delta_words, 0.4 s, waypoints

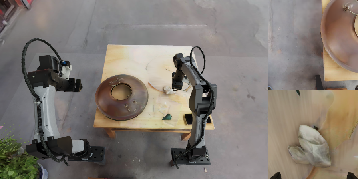R 259 839 546, -1 100 3, -13 3 -99, 74. L -333 631 409, 3 90 43, 100 -1 -4, 93. Camera 935, -2 85 53, 100 2 0

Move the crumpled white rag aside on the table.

R right 8 down 47 away 11 tipnear 2 ccw 19 tipright 1 close 12 L right 0
